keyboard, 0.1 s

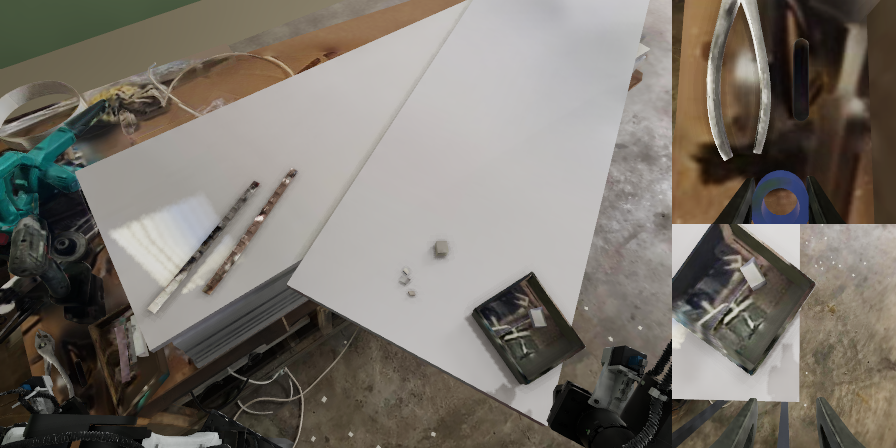R 370 644 59, 24 85 47, 88 1 -47, 42. L -581 938 66, -23 86 45, 82 -8 57, 36. Camera 970, 0 86 50, 100 0 0

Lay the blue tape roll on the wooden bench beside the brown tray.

L> r4 j1 x2
